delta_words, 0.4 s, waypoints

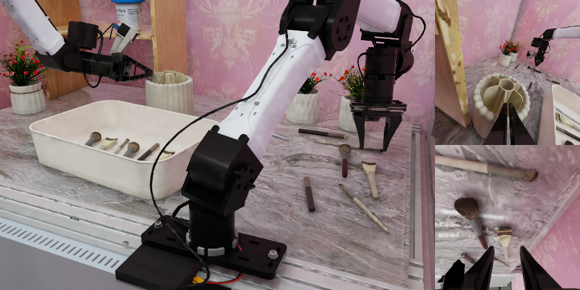R 320 327 782, 0 98 -19, 97 -4 -25, 41. L -182 246 1073, 99 16 1, 6 -30 -95, 5. Camera 378, 0 39 92, 100 0 0

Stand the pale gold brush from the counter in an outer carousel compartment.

R left 7 down 42 near 15 tipnear 3 ccw 2 tipleft 4 close 1 L left 2 down 14 near 2 tipnear 3 ccw 1 tipleft 2 open 1
